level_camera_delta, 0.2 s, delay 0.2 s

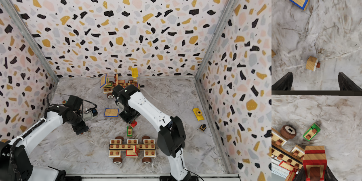R -47 743 398, 0 100 1, 72 -1 70, 31. L -328 795 403, 7 97 24, 48 18 -86, 77. Camera 907, -2 77 63, 100 3 0

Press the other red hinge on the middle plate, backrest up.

R499500434497425489469 L500500500500500500501
